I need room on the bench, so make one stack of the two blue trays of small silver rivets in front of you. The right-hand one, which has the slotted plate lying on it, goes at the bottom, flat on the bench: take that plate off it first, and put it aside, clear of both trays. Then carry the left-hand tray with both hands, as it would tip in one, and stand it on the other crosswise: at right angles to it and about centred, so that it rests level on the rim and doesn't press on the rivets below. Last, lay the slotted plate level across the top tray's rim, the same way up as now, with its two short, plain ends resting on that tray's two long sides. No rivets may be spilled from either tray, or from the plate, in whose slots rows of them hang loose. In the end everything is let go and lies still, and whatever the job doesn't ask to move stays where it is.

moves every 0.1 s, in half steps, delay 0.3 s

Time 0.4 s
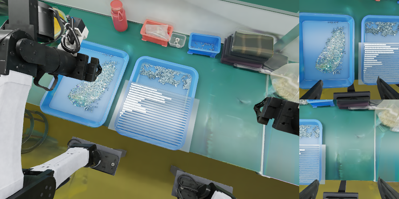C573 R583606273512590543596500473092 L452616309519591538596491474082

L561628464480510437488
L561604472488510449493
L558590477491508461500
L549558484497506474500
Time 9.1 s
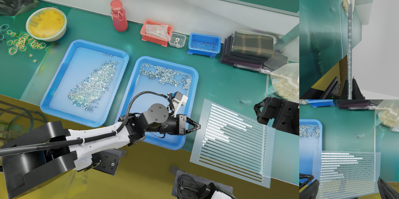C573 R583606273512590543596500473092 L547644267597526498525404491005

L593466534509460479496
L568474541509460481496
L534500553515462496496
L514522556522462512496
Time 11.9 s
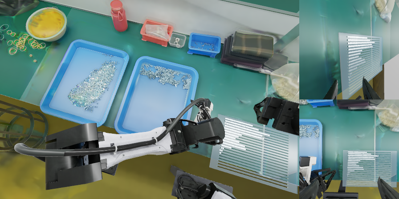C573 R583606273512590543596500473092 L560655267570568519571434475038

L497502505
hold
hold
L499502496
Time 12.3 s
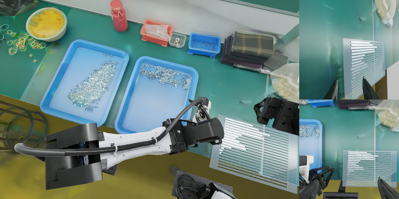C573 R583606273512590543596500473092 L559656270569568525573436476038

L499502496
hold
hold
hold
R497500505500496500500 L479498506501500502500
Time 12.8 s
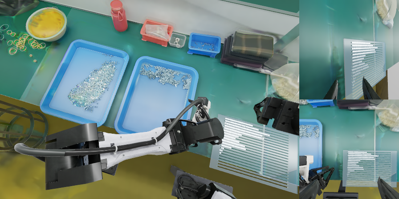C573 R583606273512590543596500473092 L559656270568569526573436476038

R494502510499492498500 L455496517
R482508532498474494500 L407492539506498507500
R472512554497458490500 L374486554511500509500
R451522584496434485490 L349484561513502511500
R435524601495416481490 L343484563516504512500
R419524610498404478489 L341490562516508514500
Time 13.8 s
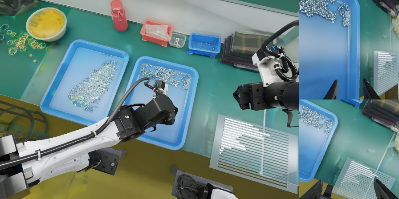C573 R571614291500592539597491521078 L518652288558572538582445481038

R364540584509394481494 L353494554516520514500
R354546570512394482491 L357496553518524514500
R348548564512394484494 L359496554518528514500
R341552547512392484491 L363494559520530513500
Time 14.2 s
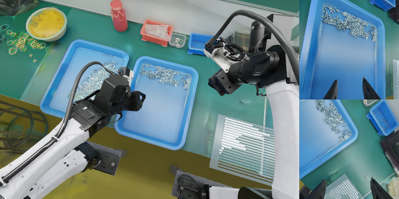C573 R553622307490593536571482568067 L487651300548575546587454484038

R335556540513392486494 L366486571524530512500
R328560526513392488491 L365478580529530513500
R326564516516394489494 L359478581531528514500
R323568500516394491492 L353482583529526515500
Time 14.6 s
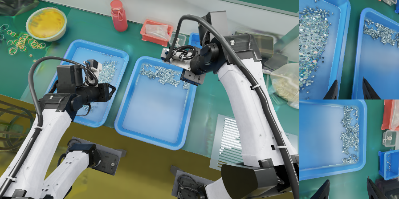C573 R529633317481594530524475594056 L457654309539578549591462487038

R324570487515394494494 L349486584529522515500
R329572478515398496492 L354496585527520515500
R334574472516404498494 L355508583527518515500
R358568476512420499495 L368526577525516514500
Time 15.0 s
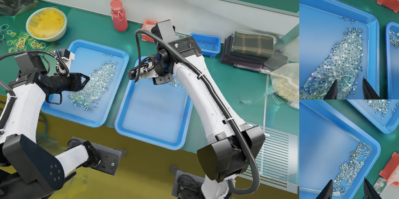C573 R501646319474594521469471591045 L430653321535576554594470482038

R377560483511436501500 L379540572522514512500
R412544498507460502500 L414540556519512509500
R440528507505478505500 L440536544516512506500
R465510508504488505500 L471518531513510503500
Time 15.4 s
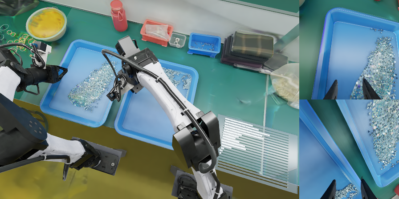C573 R476660315470594512430469565036 L405657332530574560595479478038

R476500505502494506500 L485506527513510501500
R480496502502496506500 L494498523510508499500
R482498501502496506500 L495498520510506499500
R481498499499496504500 L495500520510506497500
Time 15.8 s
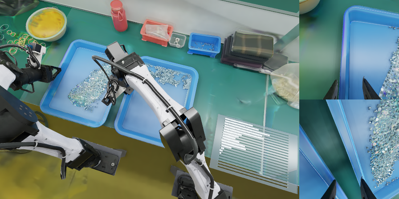C573 R469666315469594511423469555036 L396663336529573562596483476038

R484500496 L497500518508506498500
R486500496 L497502513505504496500
R490502494 L498498509506504498500
R495500497 L498496507
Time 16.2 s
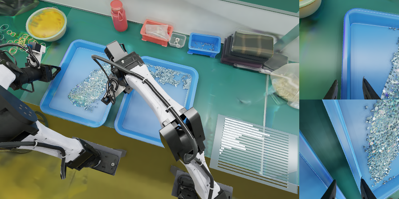C573 R468665316468594512423467555036 L395663337529572563595484474038

hold
hold
hold
hold
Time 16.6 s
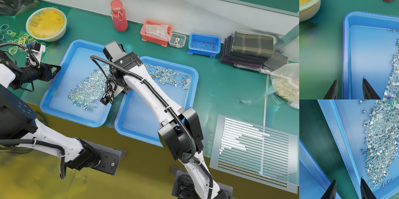C573 R466665315467594510423467554036 L395663338531570564595484472038

hold
R496502509502500501500 L494508500501498502500
R492504517505500503500 L487514499502498506500
R489520520 L494534493
R485534519 L503552489
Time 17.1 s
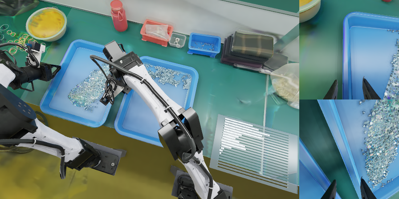C573 R466665315466594510423466554036 L395663339531570564595484471038

R487540514 L514564482491498496500
R488536510 L519566478490498494500
R491520507 L517548479490498494500
R493508504 L517536481490498494500
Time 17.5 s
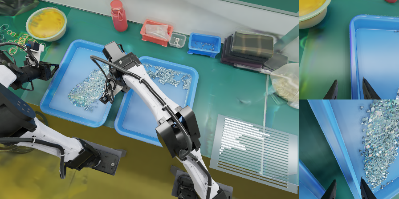C573 R464669318466593511423465553036 L392665341528568568595490471038

R495500505502502501464 L514526484491498496462
R496498507502502501464 L514524484491498496462
R501500504500504500481 L506524484492498500485
R502498506498508501482 L503526482490496501488
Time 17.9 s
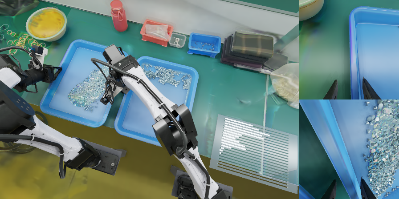C573 R463673318466593511422465553028 L393669340529568567595488471027

R502498506498510501482 L503524482490496501488
R502500506499510502490 L504524484490496501488
R500488508499510504490 L505514488494498500490
R498478509502510506490 L504506491496498501490
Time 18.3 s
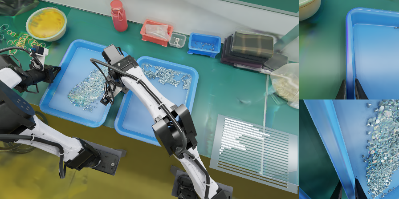C573 R462673318466593511420465549018 L394669340531567568594487470013

R492448508503508510490 L505478495500500500490
R490420509505508511490 L506452498502500501490
R496390507505508511490 L512422497
R500366506508506512490 L514390498505500505490
R514360506511510516490 L530372504510504507490
R527362509518514518490 L545362512515508508490
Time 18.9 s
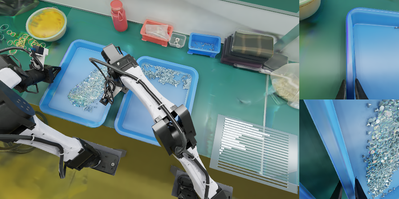C573 R463671317467594509420467550018 L395669339531568567594485470013

R563374488517524516490 L590382516516520504490
R594376471516534514490 L630398519516530498490
R614390455516544512490 L660418521517538493490
R620408445515548510490 L677440515512542492490
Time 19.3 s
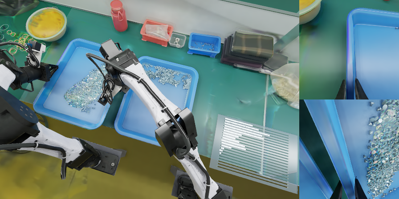C573 R465663314467594507421469552018 L397660337529571564595488470013

R616422438513552511490 L681454509510546491490
R609426436513556511490 L681456509510548491490
R597430437515560510490 L679454508510550491490
R589432440515562510490 L676454506510552493490
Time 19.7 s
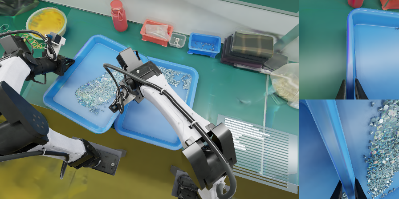C573 R482658304470594515432468566017 L421654341541571557587489452013

R576438445517564510490 L670454506510554493490
R564442453520566511490 L665454511510554493490
R549448461519568509490 L658458514510556491490
R542452463519568507490 L654466508510558491490
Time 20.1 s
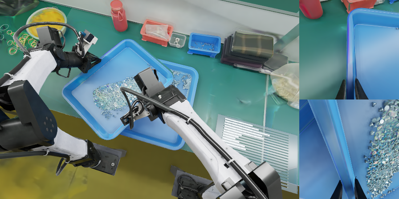C573 R498657289476595521452470582017 L449654342557570543570487430013

R533454470519570507490 L649466504509558489490
R530456475521570507490 L648464500509558489490
R526458482521572507490 L645462497509558489490
R523460487522572504490 L642462495509556489490
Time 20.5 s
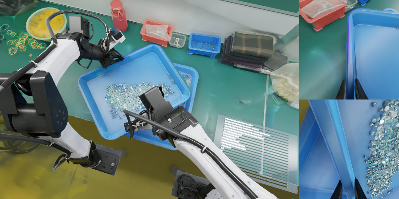C573 R505656279484595527477470593017 L474653343567570525546487412013

R519462493522574504490 L638462490509556487490
R518464497524574504490 L635462487509556487490
R516466504523574502490 L628464483509552487490
R515468510523574500490 L622464482508550485490
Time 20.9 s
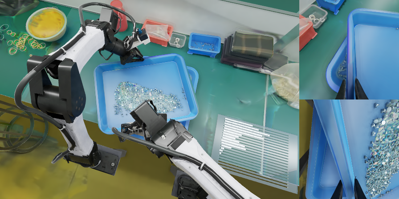C573 R505656271493595530504470595016 L496654342571570502517486402013

R514478519523566500490 L600470486508542485490
R511488526523558500490 L579480492508534485490
R515502525521544500490 L548496499507520488490
R517510524520534498490 L524510506505510488490
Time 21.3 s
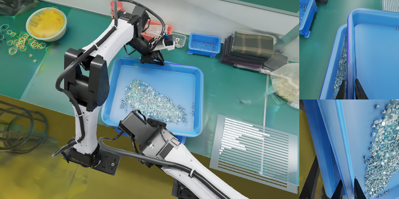C573 R504656267504595532532469590016 L517655337569570479486485402013

R521516521518526499490 L503520512505502495490
R529522515515520496490 L497530513504500499490
R533516507511518495490 L492534508499498502490
R530514502507518496490 L485542506498498507490
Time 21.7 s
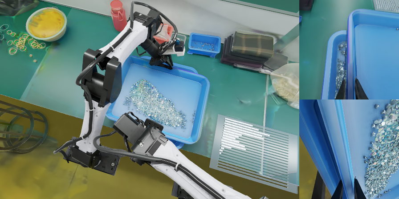C573 R502661267508594532544468584016 L525660335567569471473486405013

R527508501506516498490 L483540505496496507490
R527506501506516498490 L480538504496496509490
R525504501504518501521 L480534504497496511524
R523502502504518501521 L478534504497496511524
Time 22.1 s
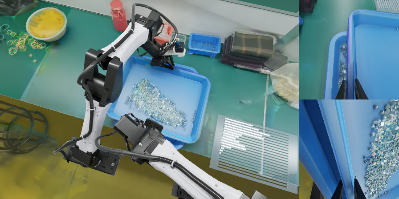C573 R503664268511593534544465583016 L526661336568567471471488405013

R523500502504514501516 L480532504497496511518
R521500500503502497500 L489518497495498505500
R517498501503496495500 L498508494
R511492503505494496500 L503500495
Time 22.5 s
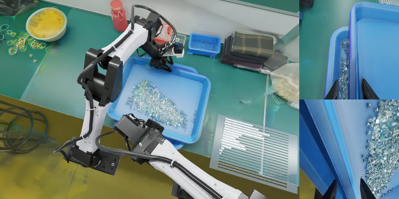C573 R503665268511593534551465579035 L525664337567569473473488404035

R505490503503494497500 L503498495
R502492501503494497500 L503498495
L503498495
L501498498
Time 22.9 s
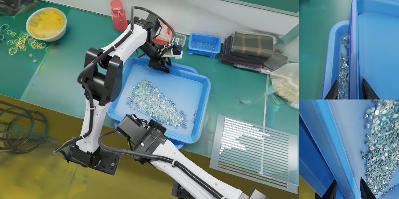C573 R506665268513593534553464577035 L523666337565571473474487404035

L501498498
hold
L502498499
L502496499
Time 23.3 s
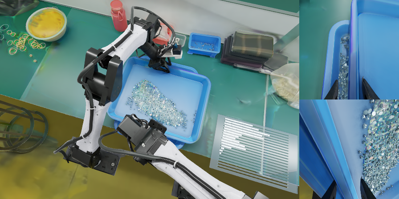C573 R506665269514592536551462578035 L523666337565571472474487404035

hold
L502496501
L502496501
hold
